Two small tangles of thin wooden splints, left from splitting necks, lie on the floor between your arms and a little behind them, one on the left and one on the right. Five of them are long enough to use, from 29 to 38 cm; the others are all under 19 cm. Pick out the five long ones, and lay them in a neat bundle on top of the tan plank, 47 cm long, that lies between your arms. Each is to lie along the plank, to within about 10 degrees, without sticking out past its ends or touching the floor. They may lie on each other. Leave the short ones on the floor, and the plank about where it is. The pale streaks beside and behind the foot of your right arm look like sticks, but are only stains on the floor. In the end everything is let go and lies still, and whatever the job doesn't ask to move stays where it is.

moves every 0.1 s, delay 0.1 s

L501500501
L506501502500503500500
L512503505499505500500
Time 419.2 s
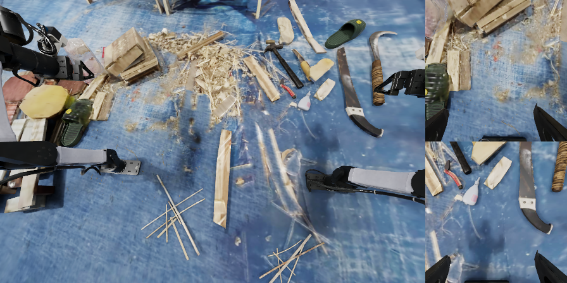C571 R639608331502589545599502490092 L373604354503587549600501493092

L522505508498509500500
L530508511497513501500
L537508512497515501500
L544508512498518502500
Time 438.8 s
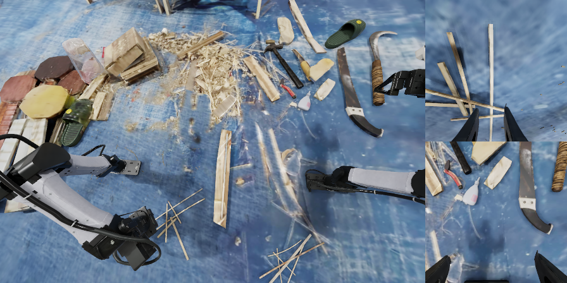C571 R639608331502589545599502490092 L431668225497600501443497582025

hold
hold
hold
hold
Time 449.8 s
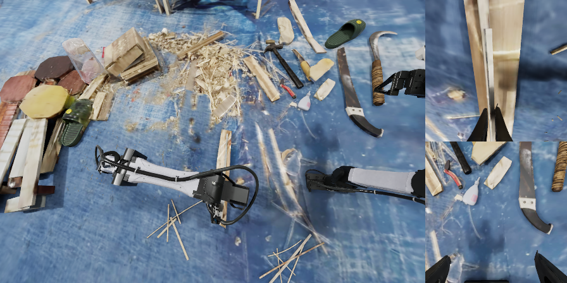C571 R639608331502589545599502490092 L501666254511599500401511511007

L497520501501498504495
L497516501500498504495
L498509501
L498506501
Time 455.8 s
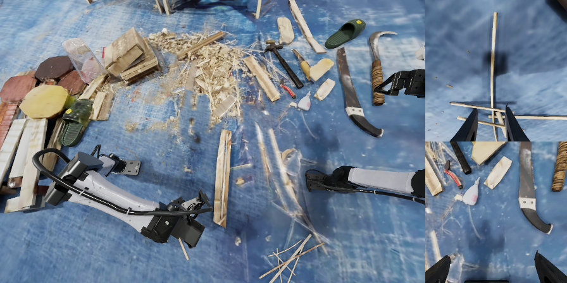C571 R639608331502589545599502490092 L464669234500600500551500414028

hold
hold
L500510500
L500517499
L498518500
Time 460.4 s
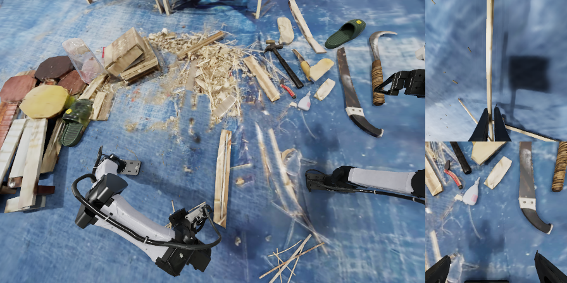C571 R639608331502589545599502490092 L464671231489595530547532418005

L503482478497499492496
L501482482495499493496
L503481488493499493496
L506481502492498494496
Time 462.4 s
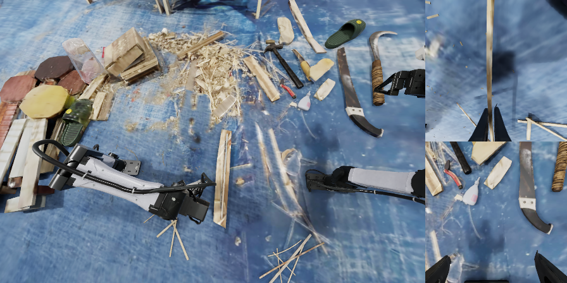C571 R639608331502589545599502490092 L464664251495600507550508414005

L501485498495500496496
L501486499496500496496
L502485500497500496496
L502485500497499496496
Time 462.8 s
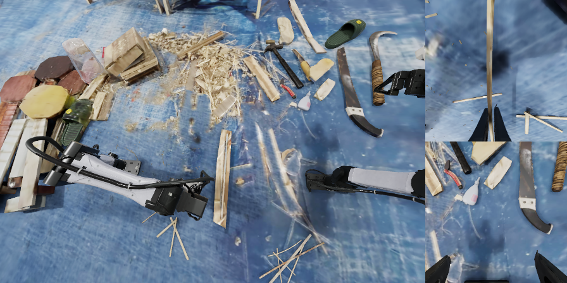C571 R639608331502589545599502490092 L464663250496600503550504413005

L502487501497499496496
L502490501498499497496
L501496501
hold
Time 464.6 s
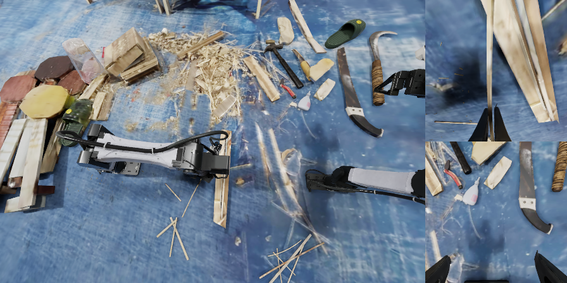C571 R639608331502589545599502490092 L488658274509600499586492449005

L531509526499476500496
L531510526499477500496
L521509517500483501496
L518514513500485501496
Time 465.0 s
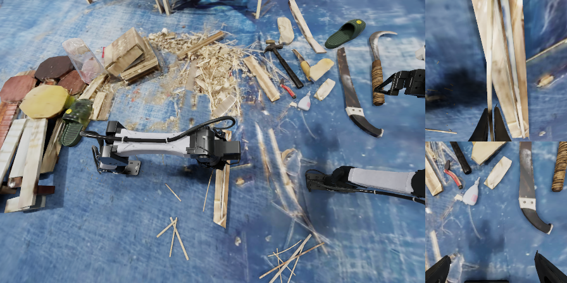C571 R639608331502589545599502490092 L497658283511599500595489470005

L516517511500487502496
L513517510501489503496
L508522509501492504496
L505522506501494504496
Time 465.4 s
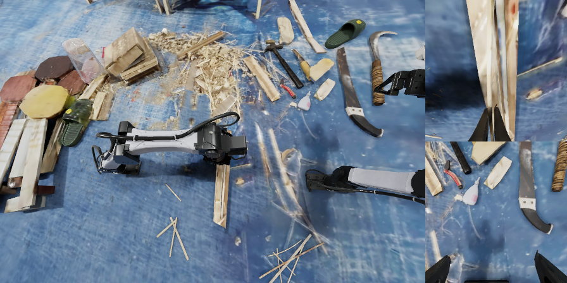C571 R639608331502589545599502490092 L501660286511599500598489481005

L504522504502495504496
L504520504502496504496
L503519504502497504496
L503518504502498504496
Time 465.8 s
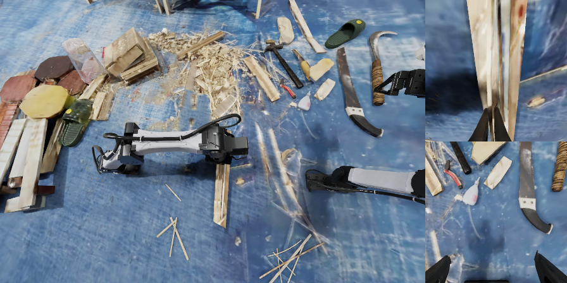C571 R639608331502589545599502490092 L502664287509600500598492484005

L502519504502498504496
L501520503502498504496
L501519503503498504496
L500517503503498504496
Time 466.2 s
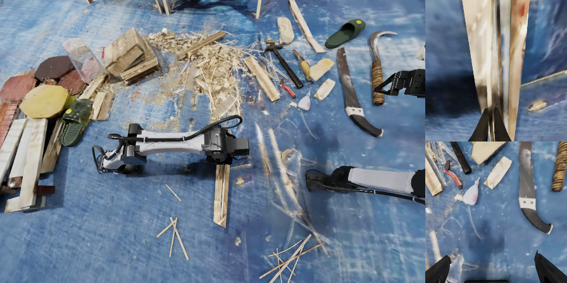C571 R639608331502589545599502490092 L502666287507600500598493484005

L500516503502498503496
L500514503502498503496
L500513503502498503496
L499513503502498503496
L500513503502498503496
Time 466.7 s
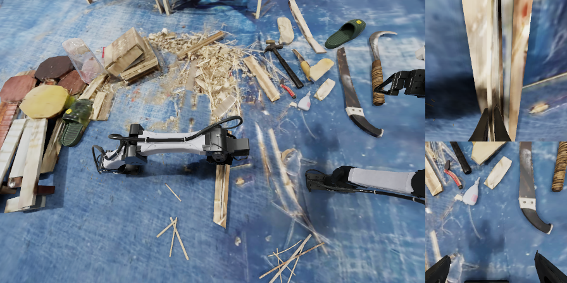C571 R639608331502589545599502490092 L502667287507600500599494484005

L500511503502499503496
L500507502
L501501501
L501497500
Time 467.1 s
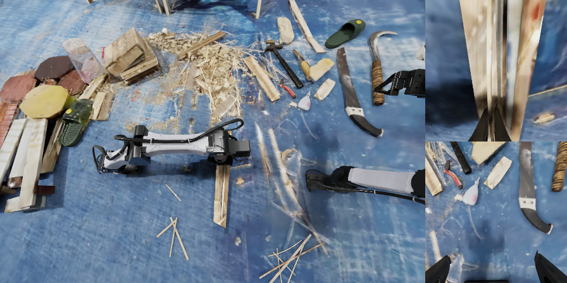C571 R639608331502589545599502490092 L502671287504600502599497485005

L501497500
L501497500
L501498499
hold
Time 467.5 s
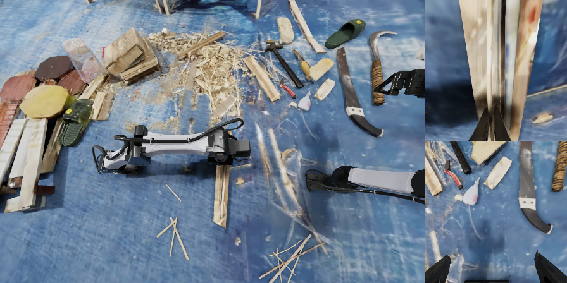C571 R639608331502589545599502490092 L502670288504600502599496485005

hold
hold
hold
L500500499500500500514
L500500499500500500513
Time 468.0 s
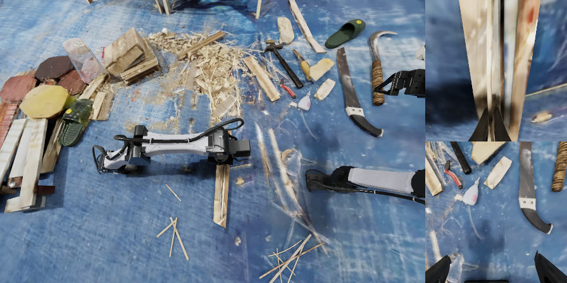C571 R639608331502589545599502490092 L503670288505600502599496485006

L504488500500500496509
L508477500500500493500
L505467500500500491500
L502458500500500489500
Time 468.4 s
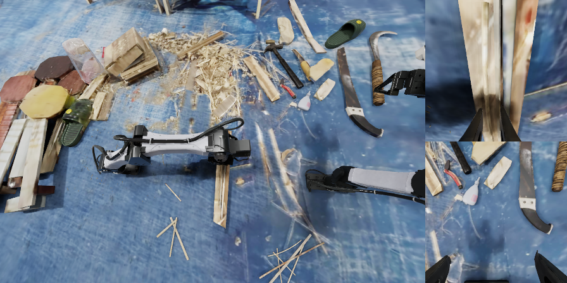C571 R639608331502589545599502490092 L503669288505600502599495485017

L488460501500500488500
L477467501500500489500
L464480502500501492507
L460491503500501495507
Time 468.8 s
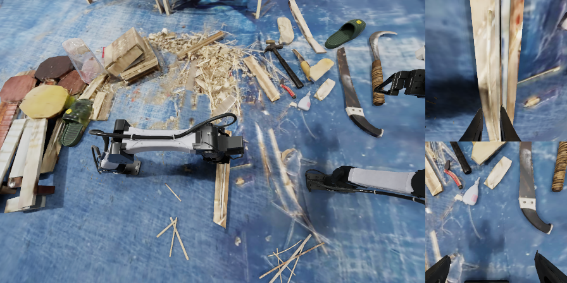C571 R639608331502589545599502490092 L500661288516599503598484485018

L457493504501501494507
L458489505501501491500
L458483505502501488506
L458480506502502487500
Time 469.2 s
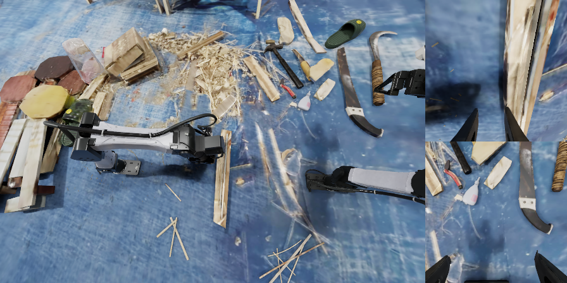C571 R639608331502589545599502490092 L487661288524597503596477486028

L457482506502502488506
L457485506502502489500
L458487505502502489506
L459489504502503489500
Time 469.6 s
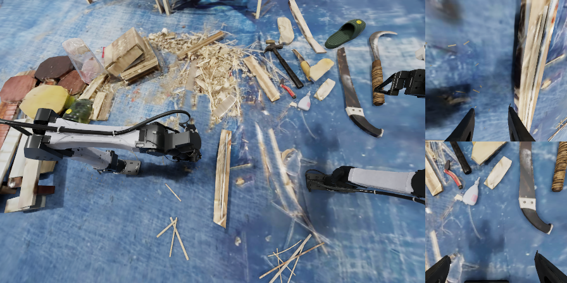C571 R639608331502589545599502490092 L474656289537593505592464485035

L471492503502503492500
L475494503502503493500
L477496502501503493500
L474496502501502493500
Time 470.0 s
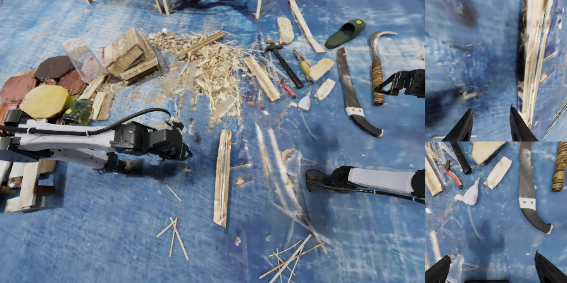C571 R639608331502589545599502490092 L465653290545589506588456483038

L481495501501502494500
L484497500500503495507
L485499500500503496507
L485500499500503496500
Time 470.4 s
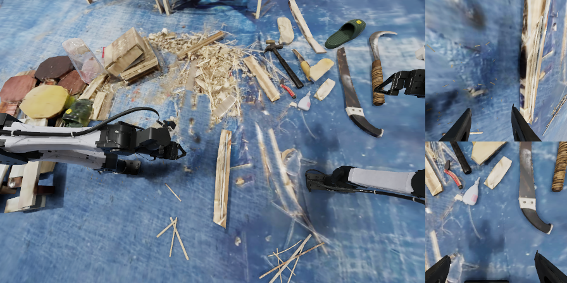C571 R639608331502589545599502490092 L460651291550586507586452482043

L488498498500503496500
L488499498500503496500
L488500498500503496500
L488500498499503497500
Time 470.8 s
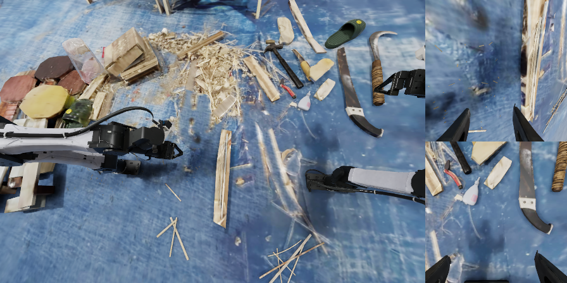C571 R639608331502589545599502490092 L456650292553585508584449481045

L492501498499503497500
L494502498499503498500
L495504497
L496503497
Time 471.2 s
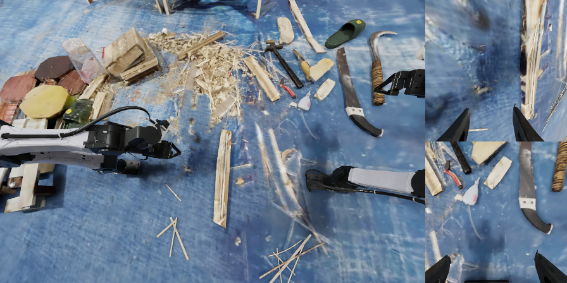C571 R639608331502589545599502490092 L455650292554584508583448481045

L496502497
L496502497
L497501498
hold
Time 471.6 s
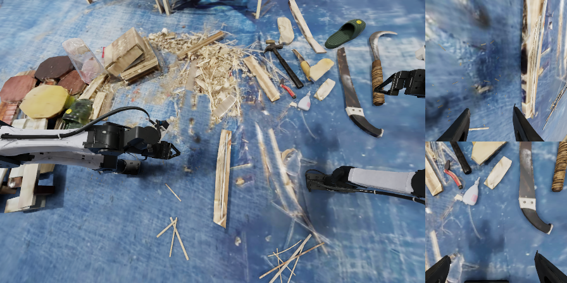C571 R639608331502589545599502490092 L454650292555583507582447480045

hold
hold
hold
R499500500
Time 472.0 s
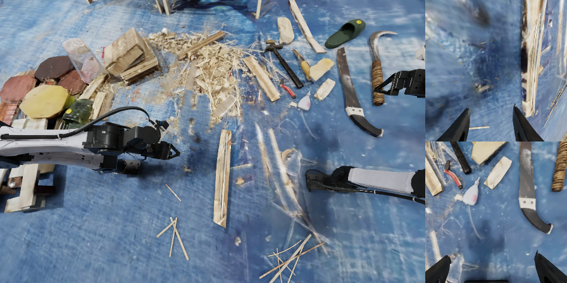C571 R639608331502589545599502490092 L454650291555583506582447479045

R496501502500499500500
R491503503499497501500
R484505505499495501500
R478507507498493502500
R472510508497492502500
R467513509497492503500
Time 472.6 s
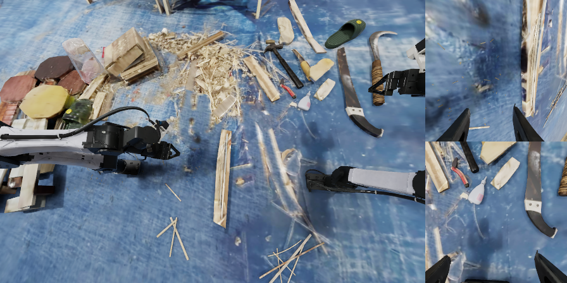C571 R633608332499590545600503497092 L454650291556583506582447479045

R462516509496491503500
R458517507495490503500
R453518504494489502500
R449519501494488502500
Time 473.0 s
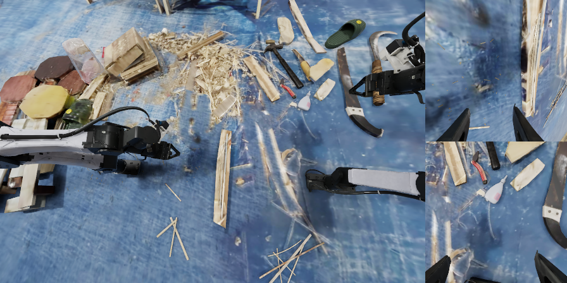C571 R619612335490591541599506512092 L454650291556583506582447479045

R445520497494487502500
R442522492494487501500
R439523487493486501500
R438524480493485500500
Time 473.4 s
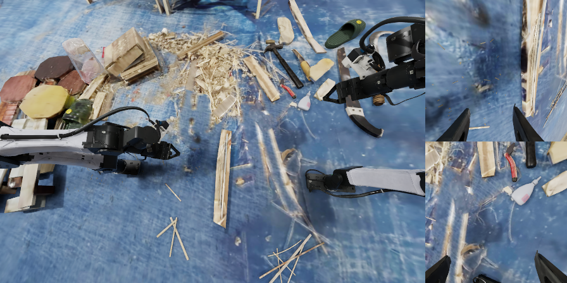C571 R599617333480592533594509532092 L454650291556583506582447479045

R438525474493485499500
R438525466493484498500
R440526460493484497500
R443527453493483496500
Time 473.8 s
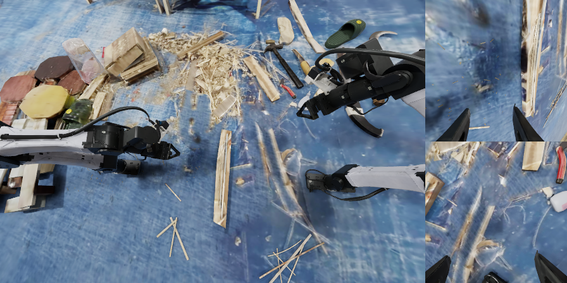C571 R573625320474594519582512556092 L454650291556583506582447479045

R446527446493483496500
R451528440494483495500
R457528434495483495500
R464528429496483494500
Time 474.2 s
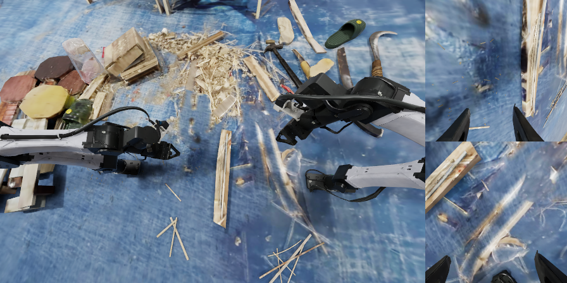C571 R557631302473596508567513573092 L454650291556583506582447479045

R472528425496483493500
R480528423497483492500
R488529422498483492500
R496529422499483493500
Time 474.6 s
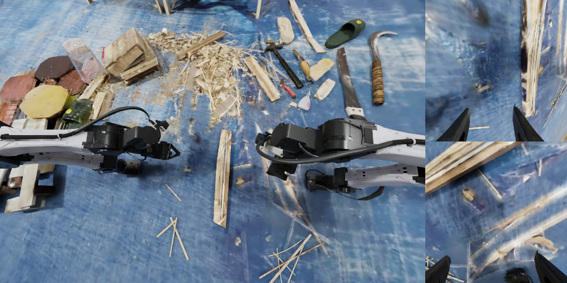C571 R547639274478598497546513588092 L454650291556583506582447479045

R505528423500483493500
R513527426501483493500
R519527429503484493500
R525526433503484493500
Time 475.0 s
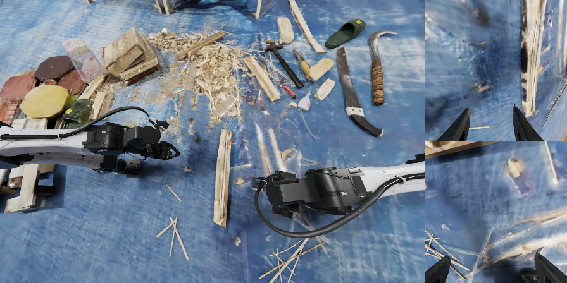C571 R549647246486599491523512597092 L454650291556583506582447479045

R531526438504485494500
R535525444504485495500
R538524450505486495500
R540523456505487496500
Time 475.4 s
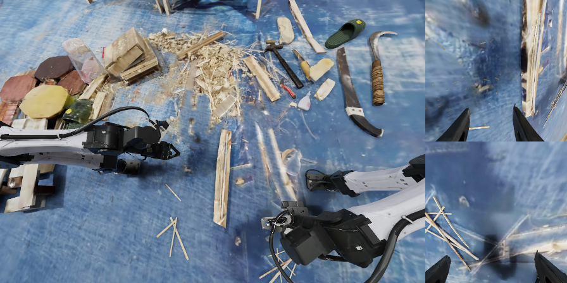C571 R560654223494599491499509600092 L454650291556583506582447479045

R541522462506488497500
R542521468506488497500
R540520473506489498500
R538519478505490499500
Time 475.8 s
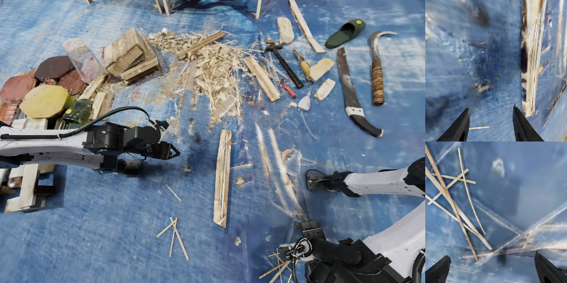C571 R575659208499600494480506598092 L454650291556583506582447479045

R536517483505492499500
R533515487505493499500
R528514491505494500500
R524513494505495500500
